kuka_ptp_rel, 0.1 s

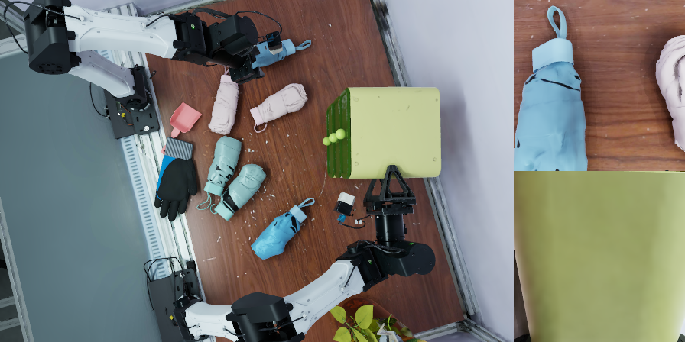R joints 7 133 104 17 -70 -101, 549 -76 223, 22 97 -8, 1 8 100, 74. L joints -5 80 50 -26 -4 0, 350 284 115, 57 1 -82, -5 -100 -5, 54. Camera 269 -38 915, 1 6 -100, 97 -25 -1

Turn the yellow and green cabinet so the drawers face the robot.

R: PTP_REL {A1 -0.06, A2 0.72, A3 0.95, A4 -0.49, A5 -0.60, A6 -0.02}
R: GRIP(33.9)
L: PTP_REL {A1 -4.27, A2 0.60, A3 -1.09, A4 4.08, A5 -2.02, A6 -1.64}
L: GRIP(53.5)
